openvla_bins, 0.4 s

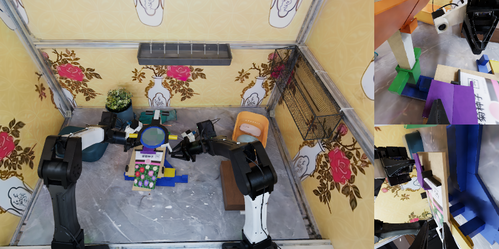R -62 127 930, -91 27 31, 40 71 58, 18. L -193 80 978, 90 18 39, 15 71 -69, 0. Camera 902, 1 -65 -76

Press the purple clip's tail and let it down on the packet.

128 128 128 128 128 128 49 128 129 128 126 127 128 0
